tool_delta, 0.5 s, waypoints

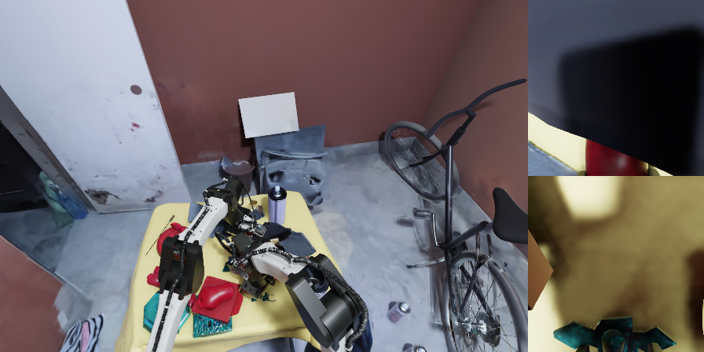R -29 868 333, 0 100 1, 54 0 84, 33. L -80 865 555, 33 94 11, -45 26 -86, 32. Camera 889, -1 72 70, 100 2 0

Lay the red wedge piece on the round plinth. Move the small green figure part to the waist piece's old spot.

R487496506502495502472 L506504452501500495490
